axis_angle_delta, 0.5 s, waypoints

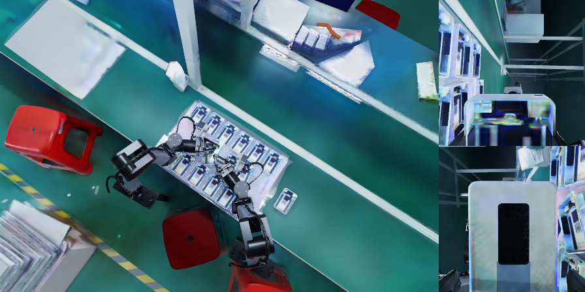R 296 44 128, 40 92 -2, -2 -1 -100, 92. L 338 64 127, 42 -91 -2, 2 -1 100, 67. Camera 113 -71 1317, 20 11 -97, 49 -87 0

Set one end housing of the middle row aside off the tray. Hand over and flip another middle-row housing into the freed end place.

right position: 0.7 0.4 0.0; rotation: -0.19 0.37 -0.91 1.6; gripper: 9.3
left gripper: 6.1
